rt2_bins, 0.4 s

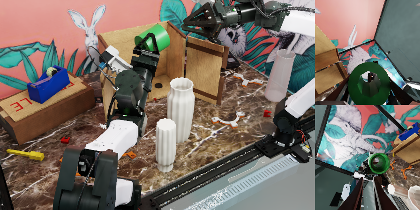R 195 -15 421, 22 97 -6, 49 -16 -85, 24. L 224 93 373, 66 -61 44, -49 10 87, 70. Camera -474 480 797, 67 -40 -62, -51 -86 0

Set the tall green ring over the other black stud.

0 128 128 128 128 128 128 191 128 128 129 128 128 128 104
